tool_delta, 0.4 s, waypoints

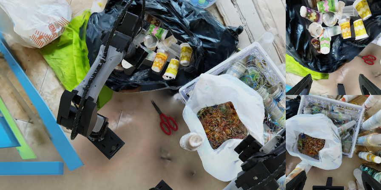R 338 1032 81, 30 89 34, 73 2 -68, 93. L -36 1192 444, 17 96 20, 81 -2 -58, 77. Camera 1495, 0 97 24, 100 0 0

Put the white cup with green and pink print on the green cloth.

L479459633505483485486
